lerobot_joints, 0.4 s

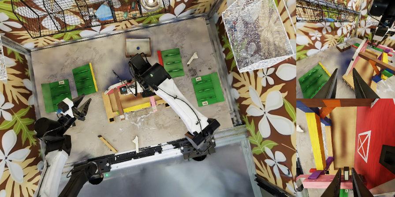R joints 28 119 118 -83 -11 -63, 351 -71 175, -3 21 -98, 100 4 -2, 22. L joints 4 77 33 28 50 8, 360 194 208, 66 -74 -17, -74 -67 7, 34. Camera 248 -70 867, 8 -2 -100, -21 -98 0
{"right_j1.pos": 28.3, "right_j2.pos": 119.2, "right_j3.pos": 118.4, "right_j4.pos": -83.5, "right_j5.pos": -11.2, "right_j6.pos": -62.9, "right_grip.pos": 24, "left_j1.pos": 3.7, "left_j2.pos": 77.1, "left_j3.pos": 33.0, "left_j4.pos": 28.5, "left_j5.pos": 50.2, "left_j6.pos": 8.5, "left_grip.pos": 37}

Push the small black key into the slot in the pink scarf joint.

{"right_j1.pos": 27.6, "right_j2.pos": 119.6, "right_j3.pos": 122.0, "right_j4.pos": -86.6, "right_j5.pos": -12.2, "right_j6.pos": -63.6, "right_grip.pos": 24, "left_j1.pos": 3.7, "left_j2.pos": 77.1, "left_j3.pos": 33.0, "left_j4.pos": 28.5, "left_j5.pos": 50.2, "left_j6.pos": 8.5, "left_grip.pos": 37}
